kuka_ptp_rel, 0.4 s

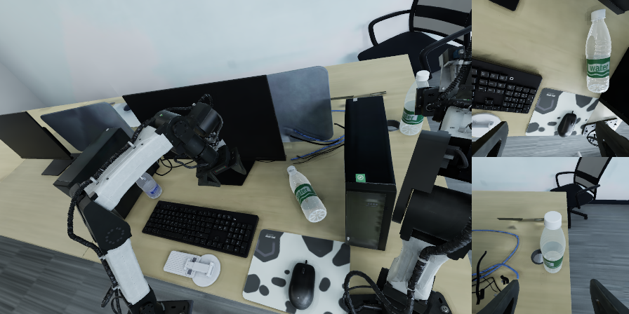R joints -35 93 69 -3 -23 -10, 434 -536 233, 90 -15 -41, -18 -98 -2, 73. L joints -38 111 116 -82 11 -45, 302 33 204, 5 -29 -96, 9 -95 29, 88. Camera -148 -180 710, 70 26 -67, 5 -95 -32

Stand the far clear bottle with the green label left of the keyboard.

R: PTP_REL {A1 2.20, A2 8.05, A3 5.77, A4 5.89, A5 1.82, A6 1.76}
R: GRIP(71.6)
L: PTP_REL {A1 -7.73, A2 15.71, A3 14.15, A4 3.95, A5 3.52, A6 -12.94}
L: GRIP(87.0)
